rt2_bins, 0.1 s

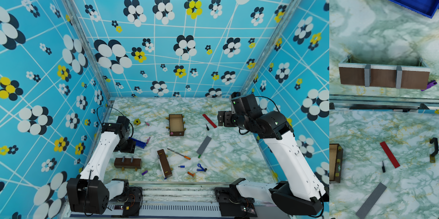R 276 -233 359, 69 -3 -72, 0 -100 4, 92. L 194 304 149, 4 7 -100, -3 -100 -7, 82. Camera -118 69 883, 64 1 -77, 1 -100 -1

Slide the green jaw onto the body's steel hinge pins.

0 128 128 128 128 128 128 0 125 128 125 126 130 128 29
